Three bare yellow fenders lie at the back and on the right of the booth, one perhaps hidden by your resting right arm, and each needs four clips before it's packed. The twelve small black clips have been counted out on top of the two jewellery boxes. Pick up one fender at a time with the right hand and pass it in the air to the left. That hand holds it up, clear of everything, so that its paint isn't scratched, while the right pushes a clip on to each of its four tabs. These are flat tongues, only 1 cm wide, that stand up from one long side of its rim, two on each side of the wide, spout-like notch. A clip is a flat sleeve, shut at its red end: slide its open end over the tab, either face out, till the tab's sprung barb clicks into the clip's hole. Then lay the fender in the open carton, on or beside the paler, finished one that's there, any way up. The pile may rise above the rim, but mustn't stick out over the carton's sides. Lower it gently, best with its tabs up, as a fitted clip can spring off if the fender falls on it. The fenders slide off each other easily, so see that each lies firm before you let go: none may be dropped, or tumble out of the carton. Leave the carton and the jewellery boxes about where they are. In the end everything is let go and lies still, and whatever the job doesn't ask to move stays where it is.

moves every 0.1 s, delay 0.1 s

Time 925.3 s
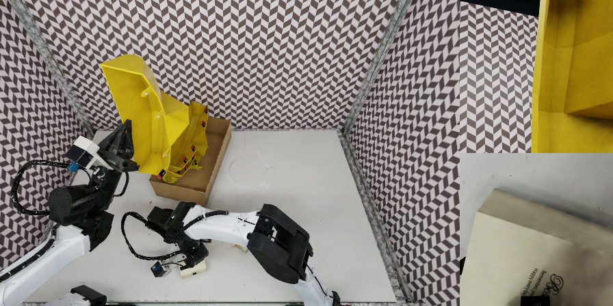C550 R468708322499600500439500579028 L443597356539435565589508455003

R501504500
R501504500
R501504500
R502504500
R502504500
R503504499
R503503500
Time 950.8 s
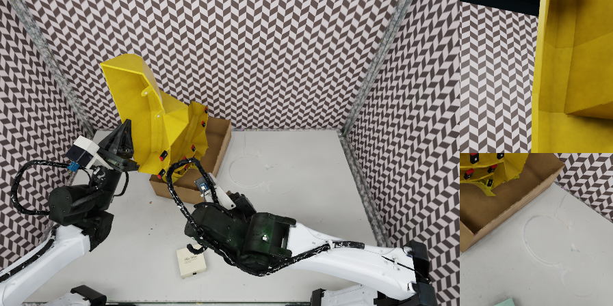C550 R495640338485544588580453537013 L442597356538435565589508456003

R482465501521484491490
R482464501521484492490
R482464500520483492490
R481461500520483492490
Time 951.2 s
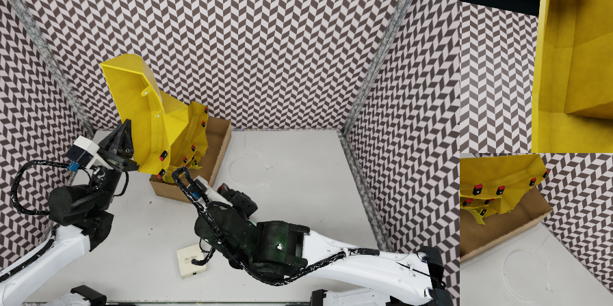C550 R492631338475530592567437539013 L442597356538435565589508456003

R479460499520482493490
R477461498520480492490
R476461497520479492490
R476460497521478492490
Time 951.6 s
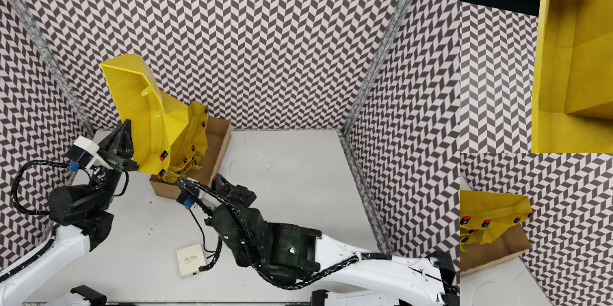C550 R489621338463517591552423536013 L442597356538435565589508456003

R476460496521478493490
R476460495521477493490
R476459493521477492490
R477457492522477493490
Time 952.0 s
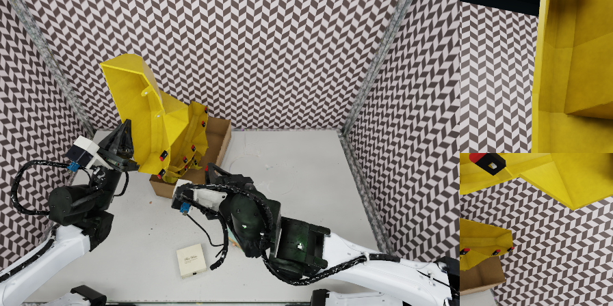C550 R485612339449508586536411530013 L442597356538435565589508456003

R477452490522476494490
R478449489522475495490
R478449488523475495490
R476454487522475493490
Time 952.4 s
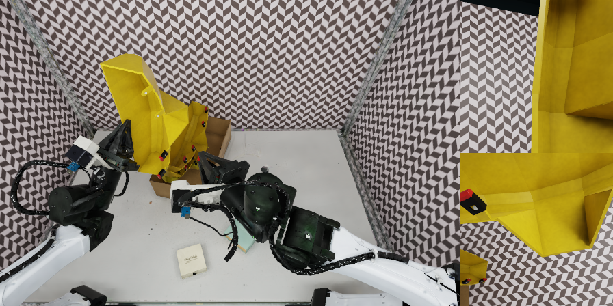C550 R482599338435499576523404518013 L442597356538435565589508456003

R474461487522475491490
R473464487521475490490
R474466486521475489490
R479477486516480492490
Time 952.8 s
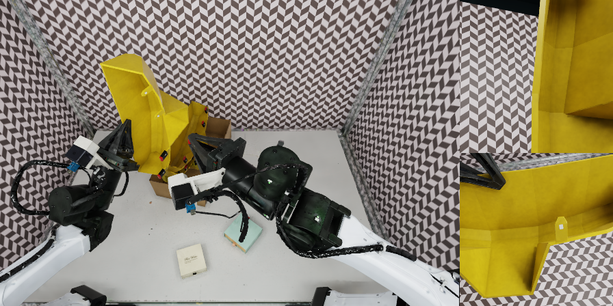C550 R477587338422493562511401502013 L442597356538435565589508456003

R483489487510485496490
R487499489505489498490
R489499493503492500490
R491498496502494501490
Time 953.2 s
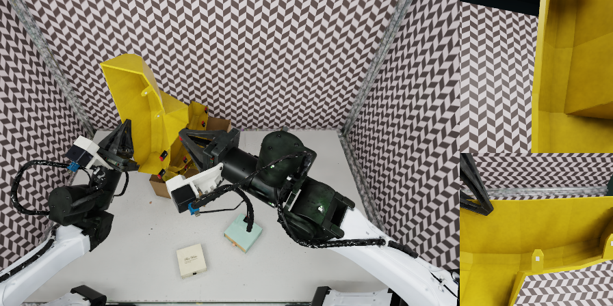C550 R475585335416493554506400497013 L442597356538435565589508456003

R492497497502495501490
R493496498502497502490
R496495499501498502490
R499494499501499503490
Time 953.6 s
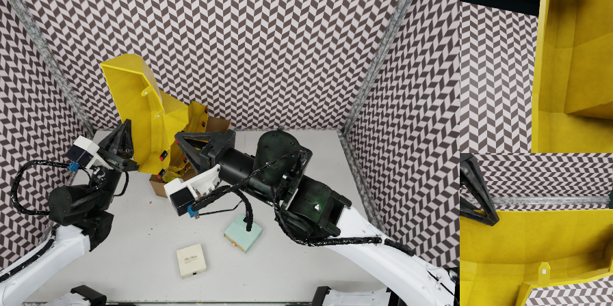C550 R473586335414493551505400496013 L442597356538435565589508456003

R500494499
R501495500
R501498501
hold
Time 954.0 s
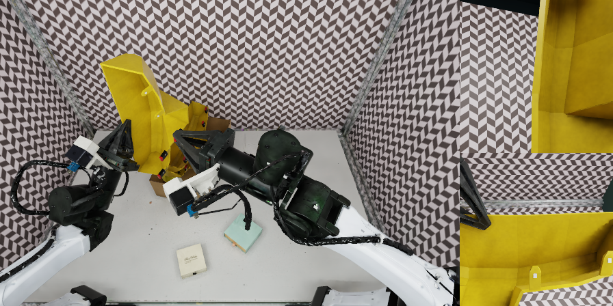C550 R473584334414491550507400495013 L442597356538435565589508456003

hold
hold
R487499500
R476499500499499500490
R475498501
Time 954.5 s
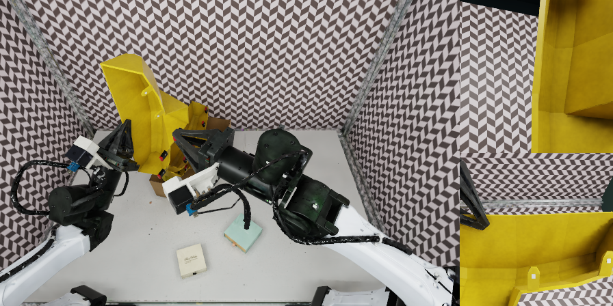C550 R470584335413491549508400495013 L442597356538435565589508456003

R477500504
R484497506
R486493506
R488494505
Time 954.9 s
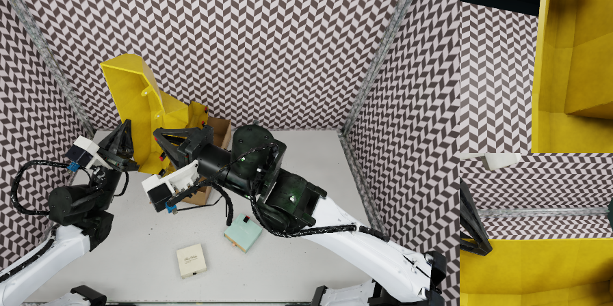C550 R463584336413492548507400496013 L442597356538435565589508456003

R491495504
R494497504
R495497505
R495497506
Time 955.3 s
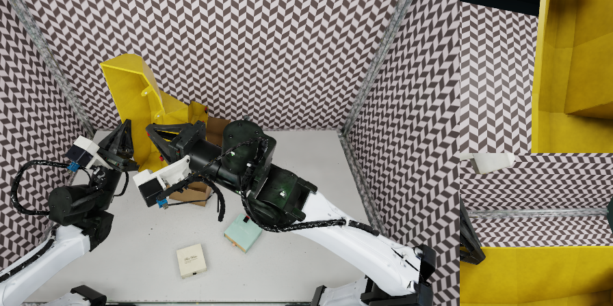C550 R460584338413492548507400496013 L442597356538435565589508456003

R495498508
R494498508
R496499506
R498499504
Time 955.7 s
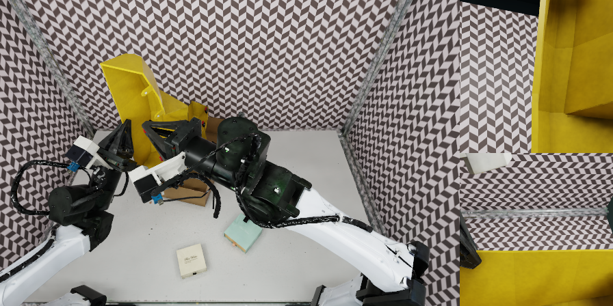C550 R458583340413492549507400496013 L442597356538435565589508456003

hold
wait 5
R503499505499502500490
R506500509499503500490
R510500516500505500490
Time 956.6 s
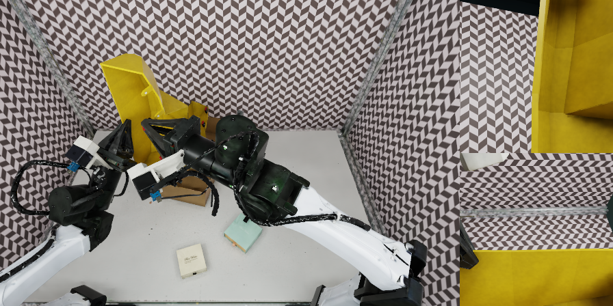C550 R459582341414491550508400496013 L442597356538435565589508456003

R512502518500505500490
R511502517500505500490
R509501513500504500490
R505501506
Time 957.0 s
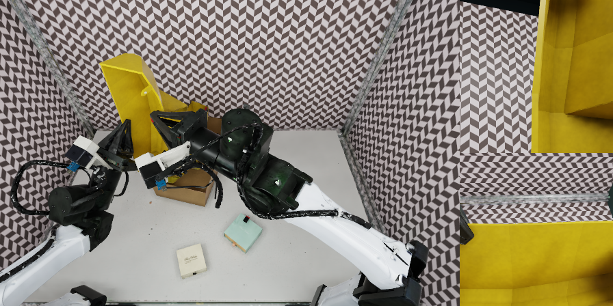C550 R461583345415491553507400496013 L442597357538435566590508456003

R504501504
R503501503
R503500503
R503500502
R503500502
R501500499500501500490
R499501497
R498500494500500500490
R497500493500499500490
R496501491
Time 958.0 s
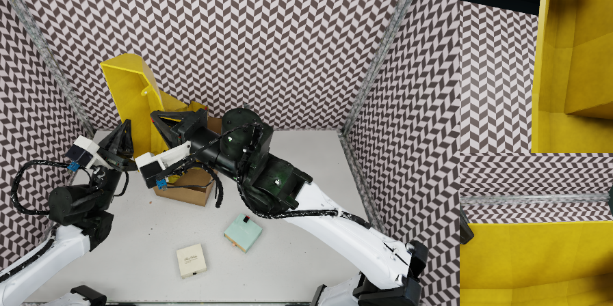C550 R461583345415491552508400496013 L442597356538435566590508456003

R496501491
R497501493
R497502494 L500502502
R497502494 L501503502
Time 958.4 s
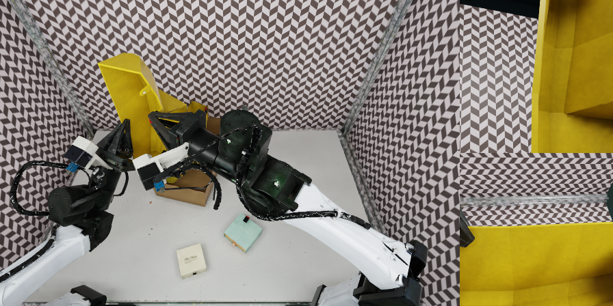C550 R460582344416491553508400496013 L442596356537434565590508456003

R497502494 L501503502
R497502494 L501503502
R498502494 L501502502
R498502495 L501502502
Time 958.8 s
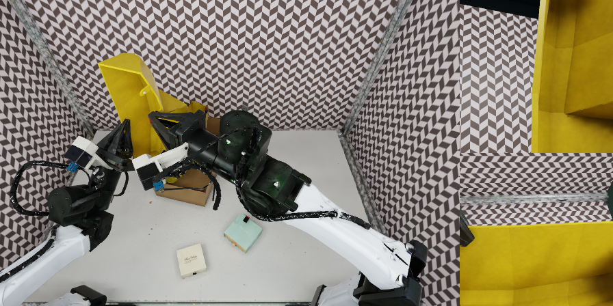C550 R461582344416491554508400496013 L442596356537434565590508456003

R498502496 L501502502
R498502496 L501502502
R498502496 L501502502
R498502496 L501502502
R498502496 L501502502
R498502496 L501502502
R499503497 L501502502
R499503497 L501502502
R499503497 L501503502
R499503497 L501503502
R499503498 L501503502
R499503498 L501503502
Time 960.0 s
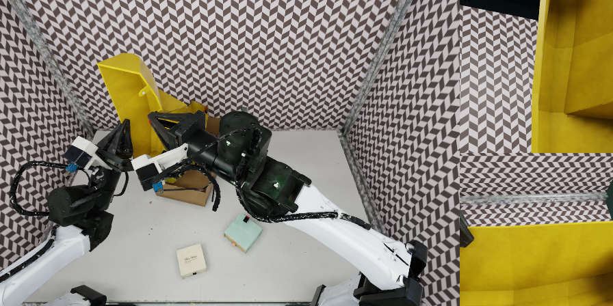C550 R461582344416490554508400496013 L442596356538433564589508456003

R498503499 L500503502
R498503499 L500503502
R498503499 L500503502
R498502499 L500503502
R498502499 L500502502
R498502499 L500502502
R498502499500498499515 L500501501
R498502499500498499515 L500501501
R498502499500498499513 L500501501
R505499509500505501500 L497495496502500498497
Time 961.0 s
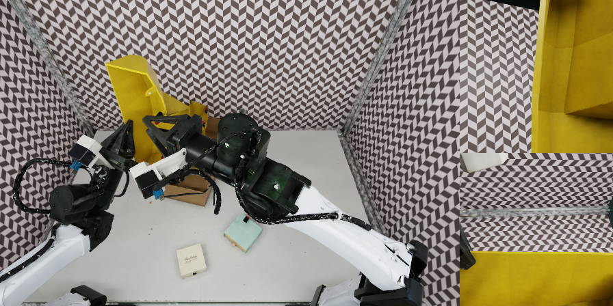C550 R458584339412493546506400497027 L443599358540438568589509456003

R508497515500508502500 L496491493504500497497
R508496514500508502500 L496491493504500497497
R517497507500508502500 L496491493504500497497
R527499501500508502500 L497492493504500497497
